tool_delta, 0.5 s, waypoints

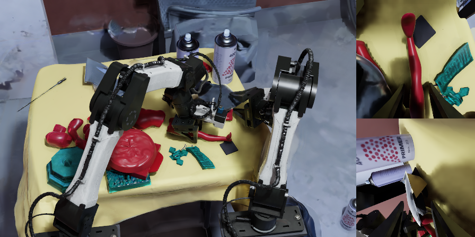R 169 1083 997, -71 35 61, 16 92 -35, 52. L 52 1107 897, 31 94 -11, -31 -1 -95, 46. Camera 1125, 0 76 65, 100 0 0

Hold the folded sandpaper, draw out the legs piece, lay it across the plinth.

R501499501500500500494 L500500500500500500494
